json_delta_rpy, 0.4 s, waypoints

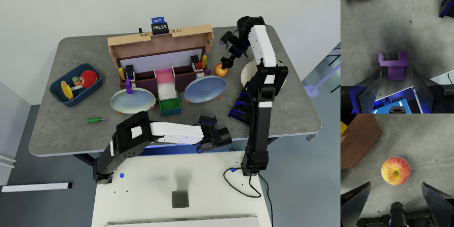R 503 -283 111, 17 19 -97, 74 -67 0, 84. L 162 -134 17, 52 -16 -84, -28 -96 1, 52. Camera -150 31 819, 47 -1 -88, -5 -100 -1

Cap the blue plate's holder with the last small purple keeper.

{"right": {"grip": 0.98}, "left": {"position": {"x": 1.2, "y": 0.1, "z": -2.7}, "rotation": {"roll": 0.1, "pitch": 0.7, "yaw": -0.4}, "grip": 0.10}}
